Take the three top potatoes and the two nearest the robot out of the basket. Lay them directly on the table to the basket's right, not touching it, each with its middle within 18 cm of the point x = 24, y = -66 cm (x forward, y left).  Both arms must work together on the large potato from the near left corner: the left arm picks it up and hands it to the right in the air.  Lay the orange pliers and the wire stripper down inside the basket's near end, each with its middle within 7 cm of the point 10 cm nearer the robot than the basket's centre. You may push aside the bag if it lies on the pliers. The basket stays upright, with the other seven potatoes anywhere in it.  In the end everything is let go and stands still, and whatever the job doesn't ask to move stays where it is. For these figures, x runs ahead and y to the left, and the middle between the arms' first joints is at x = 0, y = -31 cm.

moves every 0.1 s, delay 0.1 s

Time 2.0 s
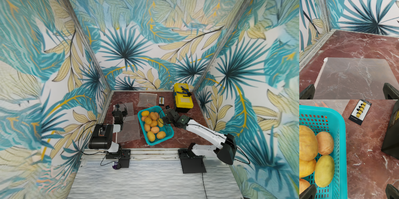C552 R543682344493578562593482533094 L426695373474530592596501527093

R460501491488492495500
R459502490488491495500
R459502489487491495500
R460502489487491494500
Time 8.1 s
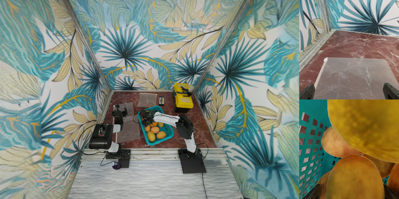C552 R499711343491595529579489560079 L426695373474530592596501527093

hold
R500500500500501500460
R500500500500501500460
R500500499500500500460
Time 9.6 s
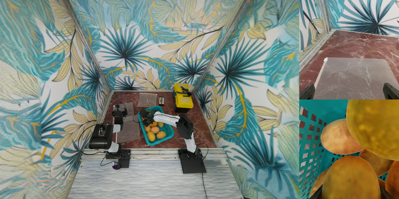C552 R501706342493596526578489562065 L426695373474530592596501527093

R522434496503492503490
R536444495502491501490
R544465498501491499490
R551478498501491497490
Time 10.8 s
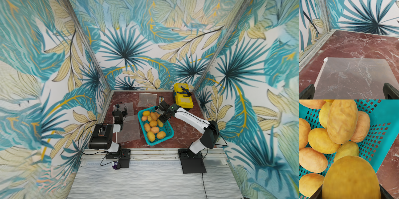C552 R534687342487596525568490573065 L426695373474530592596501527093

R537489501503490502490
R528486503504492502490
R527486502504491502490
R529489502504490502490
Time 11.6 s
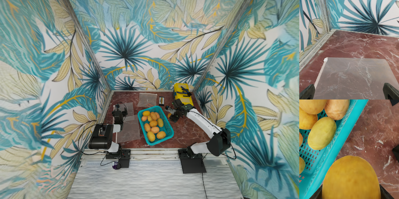C552 R557687344485596524562490578065 L426695373474530592596501527093

R536495499502489501490
R527492500503491501490
R525494498503489501490
R527496497502488502490
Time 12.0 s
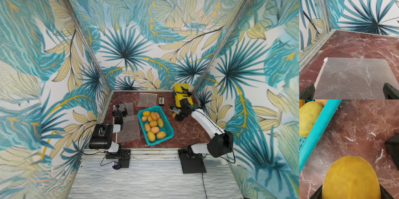C552 R568688345485596524560490580065 L426695373474530592596501527093

R535498498502488502490
R526495498502490501490
R522496497502488501490
R524499496502487502490
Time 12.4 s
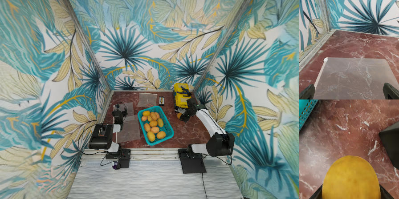C552 R580689346483596523555489583065 L426695373474530592596501527093

R533502497501488502490
R524501497500490501490
R521503498500488501490
R523504498500488502490
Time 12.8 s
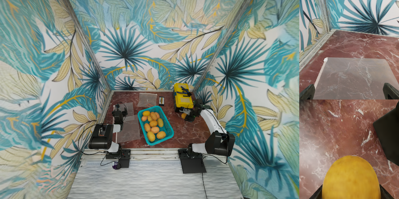C552 R591691346482596523550488586065 L426695373474530592596501527093

R533504500500489502490
R524501500500491502490
R522499501501489502490
R525496503503488502490
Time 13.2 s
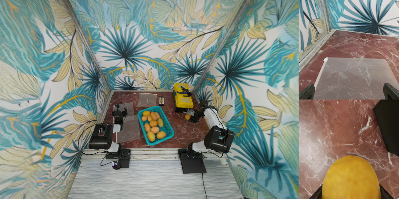C552 R602695346482596521548490587065 L426695373474530592596501527093

R533498504502489503490
R524497503502491502490
R522499503502490502490
R523499503502489502490
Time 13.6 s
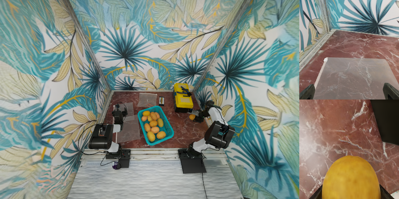C552 R613697347481596521543490590065 L426695373474530592596501527093

R532501505502489503490
R524500503501491502490
R518507501501491503490
R516513501501491503490
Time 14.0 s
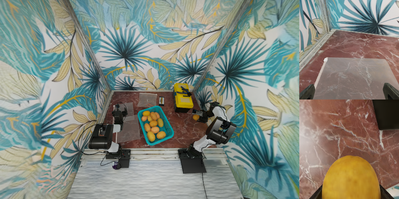C552 R624700348480596520538489592065 L426695373474530592596501527093

R521520503501492503490
R517525504502494502490
R508523505503495501490
R500519505504496501490
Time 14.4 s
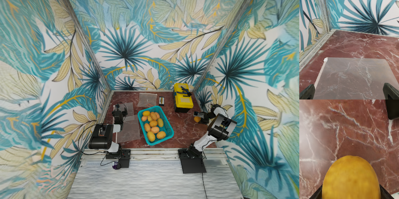C552 R631710348478596518534490594065 L426695373474530592596501527093

R497517503502497502490
R496515503502497502490
R496512503501498503490
R495508501501498503490
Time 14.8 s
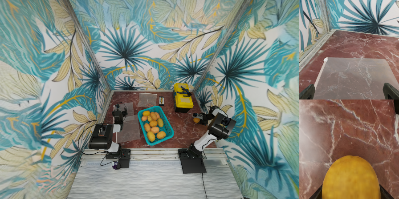C552 R631715348479596519533489594065 L426695373474530592596501527093

R495507501501498503490
R494507500500498503490
R493508500500498504490
R493508500500498504490
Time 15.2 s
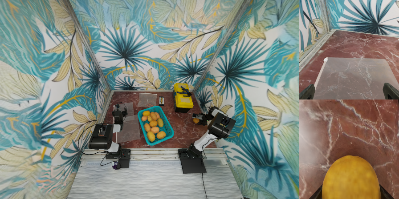C552 R631718349479596520532488594065 L426695373474530592596501527093

R493507499500498504490
R493503499500498504490
R493500499500498504490
R492499499500498504490
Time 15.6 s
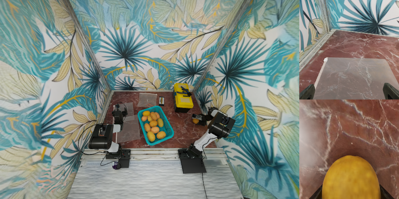C552 R631720349479596520532488594065 L426695373474530592596501527093

R492499499500498504490
R492499499500498504490
R493499498499499504490
R495499498499499503490
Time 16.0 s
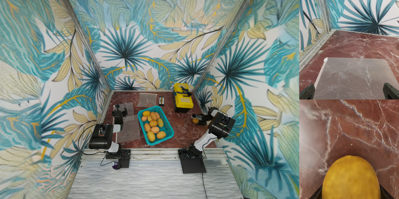C552 R631720349478595520532487594065 L426695373474530592596501527093

R496500497
R498499498
hold
hold
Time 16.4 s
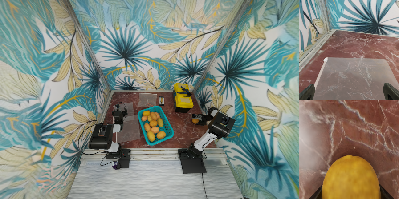C552 R630720349476595519531489594065 L426695373474530592596501527093

hold
R501499501
R501499501
R501499502
R502499502
R502499501
R502499501
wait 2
R501500501500500500524
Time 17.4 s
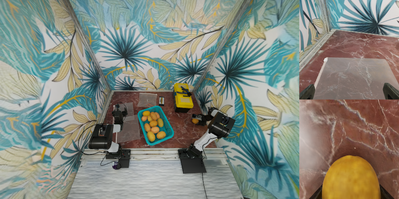C552 R630720349476595519531489594065 L426695373474530592596501527093

R500500500500500500524
R500500500500500500520
R499502498
R499502498
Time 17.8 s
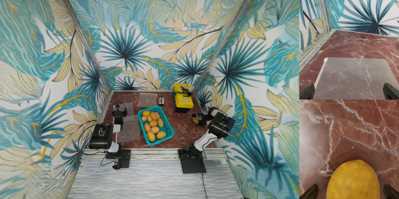C552 R630720349476595520531488594088 L426695373474530592596501527093

R499502498
R500488497501499500500
R502475495502498500500
R494454495506496499500
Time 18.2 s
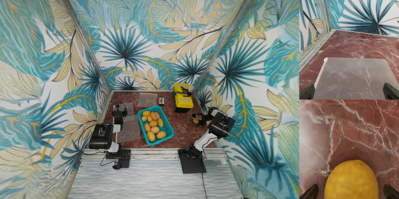C552 R629719348475595519530490595088 L426695373474530592596501527093

R488436496510495498500
R474442498511494498500
R463457499509494499500
R454476499506494501500
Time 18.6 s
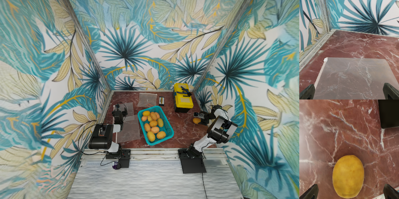C552 R626702349477593529525477594088 L426695373474530592596501527093

R464490497503497502500
R466491498503499502500
R466489500505500500500
R457487502507499500500
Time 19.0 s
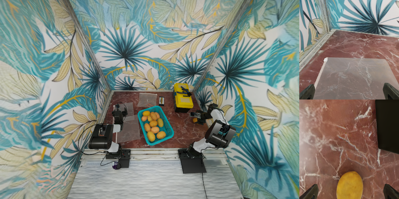C552 R615700348474592528521477595088 L426695373474530592596501527093

R469488504507500499500
R472488506507501499500
R470489507507501499500
R460489506508500499500
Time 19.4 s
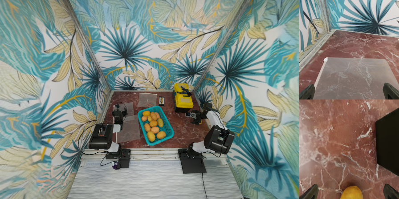C552 R602697347472591531517473595088 L426695373474530592596501527093

R473489506507501499500
R475488507507502498500
R473489508507503498500
R464488507508501498500
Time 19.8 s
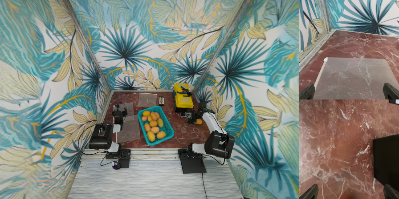C552 R589694348470589533513469594088 L426695373474530592596501527093

R476490506508503498500
R478489508508504498500
R474490509508504498500
R463488509509501498500
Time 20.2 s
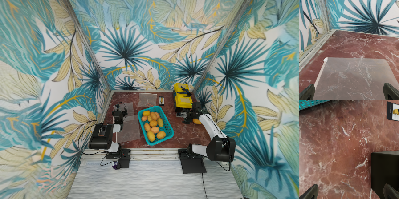C552 R578692348469588536510466593088 L426695373474530592596501527093

R476489509509503498500
R477489510510504498500
R474489511510504498500
R463488511511502499500
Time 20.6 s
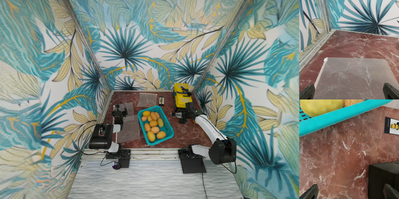C552 R568691348469587537507463593088 L426695373474530592596501527093

R475488512510504500500
R476487514511505500500
R471487515511505500500
R460486514512502500500
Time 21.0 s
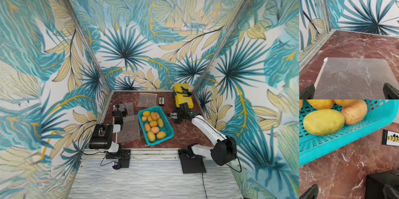C552 R556689347469586540503458591088 L426695373474530592596501527093

R472487516511504501500
R472484519512505502500
R467481520513505502500
R456481519514502503500
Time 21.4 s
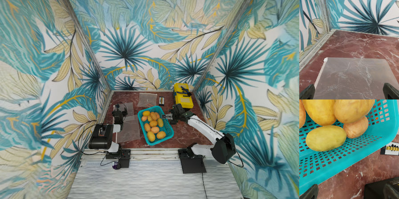C552 R547690347469585542500456590088 L426695373474530592596501527093

R467482519512503503500
R469482519512504504500
R464481519513504504500
R454481518514502504500
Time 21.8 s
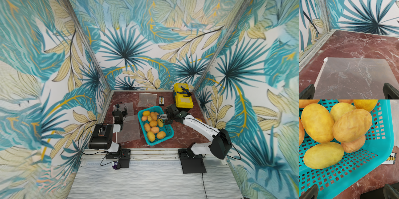C552 R535689348469583545497451587088 L426695373474530592596501527093

R465482517512503504500
R466481518512504505500
R462480518513503505500
R455481516513502505500
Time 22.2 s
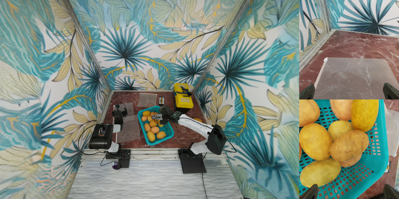C552 R526689349468582548494448585088 L426695373474530592596501527093

R463483515512502505500
R469482515511503505500
R473481516511504506500
R471480515511503506500
